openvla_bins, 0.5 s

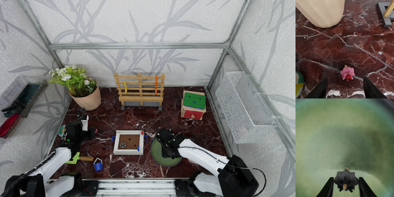R 126 314 829, 2 47 88, 100 -1 -2, 37. L -363 190 897, 1 -17 99, 100 0 -1, 56. Camera 898, -1 -63 -78

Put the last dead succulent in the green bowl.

128 128 128 128 128 127 153 128 128 128 128 128 128 155
